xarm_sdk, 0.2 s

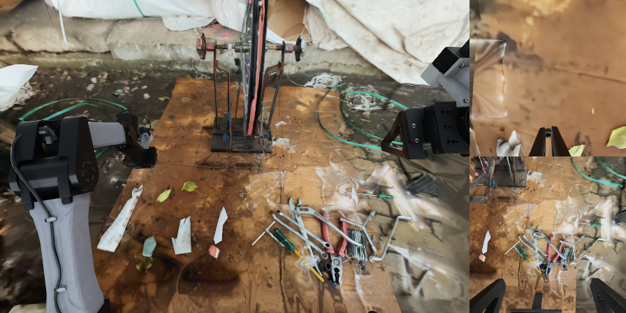R 275 -293 462, 47 0 -88, 2 -100 1, 92. L 505 334 73, 26 -3 -96, 7 -100 5, 8. Camera 52 5 711, 61 0 -79, 1 -100 0
right.set_servo_cartesian([274.8, -292.7, 461.6, 179.5, -28.2, 1.2])
right.set_gripper_position(850)
left.set_servo_cartesian([504.8, 333.8, 72.6, 176.7, -15.1, 5.1])
left.set_gripper_position(70)

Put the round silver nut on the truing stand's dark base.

right.set_servo_cartesian([274.7, -292.7, 461.7, 179.5, -28.2, 1.2])
left.set_servo_cartesian([528.3, 303.1, 103.7, 173.7, -22.4, 1.2])
left.set_gripper_position(27)
